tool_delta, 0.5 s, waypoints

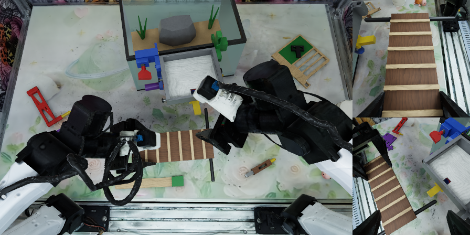R 66 580 210, -64 72 27, 44 6 90, 89. L -75 659 163, 76 65 10, 5 10 -99, 72. Camera 844, -1 94 34, 100 2 0

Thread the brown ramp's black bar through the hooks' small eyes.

R487473530524516472499 L513492515500504497459
